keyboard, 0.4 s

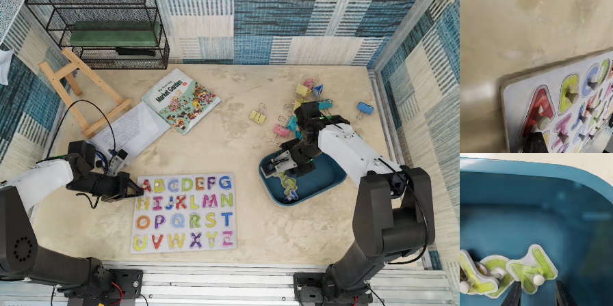R 158 755 276, -29 96 -4, -43 -9 90, 28. L -281 773 206, 65 76 2, 76 -65 5, 0. Camera 791, -1 92 40, 100 1 0

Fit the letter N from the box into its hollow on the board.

R> f6 s1 x1
